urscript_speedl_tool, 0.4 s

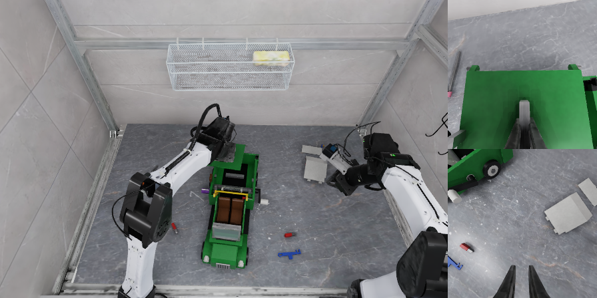R 341 716 451, -35 85 38, 73 0 68, 16. L -4 749 593, 13 81 57, 98 -2 -20, 10. Camera 899, 0 78 63, 100 0 0

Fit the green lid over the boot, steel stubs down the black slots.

speedl(in_tool([0.000, 0.000, 0.000, 0.00, 0.00, 0.00]), a=5) # right
rq_move(215) # right
speedl(in_tool([-0.026, 0.064, -0.003, 0.01, -0.03, -0.01]), a=5) # left
rq_move(255) # left
